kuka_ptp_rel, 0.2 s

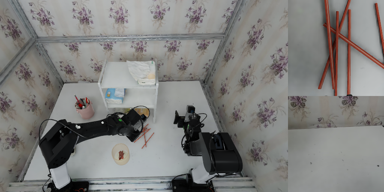R joints -1 89 13 65 0 2, 367 -313 126, 98 -3 -19, -4 -100 -4, 93. L joints -51 107 70 -30 -1 -2, 271 -21 59, 26 -29 -92, -75 -66 -1, 16. Camera -128 -65 875, 64 -1 -77, -2 -100 0

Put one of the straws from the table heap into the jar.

L: PTP_REL {A1 0.10, A2 1.49, A3 -1.86, A4 2.01, A5 0.12, A6 -0.08}
L: GRIP(15.7)
